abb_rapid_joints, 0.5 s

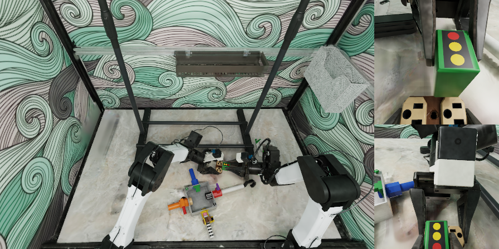R joints 5 111 35 33 -67 -43, 330 -124 74, 24 94 -24, 97 -23 6, 22. L joints -32 138 88 -10 56 55, 353 -85 17, -21 -85 -48, -97 23 0, 58. Camera -52 74 844, 63 -1 -78, -1 -100 1
T_ROB_R: MoveAbsJ [5.3,110.6,35.3,33.3,-67.1,-42.8], vmax, fine, tool0;
T_ROB_R: g_MoveTo 21.8;
T_ROB_L: MoveAbsJ [-31.8,137.8,87.6,-9.9,55.7,54.9], vmax, fine, tool0;
T_ROB_L: g_MoveTo 58.1;

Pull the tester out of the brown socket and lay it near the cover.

T_ROB_R: MoveAbsJ [1.9,106.4,36.3,20.9,-71.6,-50.8], vmax, fine, tool0;
T_ROB_R: g_MoveTo 0.0;
T_ROB_L: MoveAbsJ [-32.1,137.8,88.0,-10.7,55.8,55.1], vmax, fine, tool0;
T_ROB_L: g_MoveTo 16.7;
